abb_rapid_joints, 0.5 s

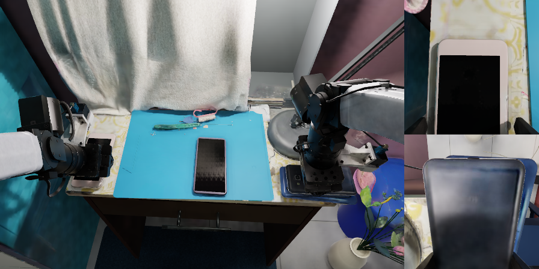R joints 13 112 74 -53 10 102, 340 -179 34, 2 -17 -99, -100 -2 -2, 68. L joints 17 100 47 -10 8 14, 365 315 18, 48 -1 -88, 0 -100 1, 85. Camera 46 38 581, 59 4 -81, 6 -100 -1
T_ROB_R: MoveAbsJ [13.3,111.6,73.7,-53.1,9.9,102.1], vmax, fine, tool0;
T_ROB_R: g_MoveTo 68.1;
T_ROB_L: MoveAbsJ [16.8,100.2,47.1,-9.6,8.5,14.4], vmax, fine, tool0;
T_ROB_L: g_MoveTo 85.2;

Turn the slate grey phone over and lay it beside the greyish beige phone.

T_ROB_R: MoveAbsJ [13.3,110.4,73.9,-53.6,10.0,102.2], vmax, fine, tool0;
T_ROB_R: g_MoveTo 57.6;
T_ROB_L: MoveAbsJ [16.8,99.1,46.9,-10.0,8.2,14.0], vmax, fine, tool0;
T_ROB_L: g_MoveTo 85.3;
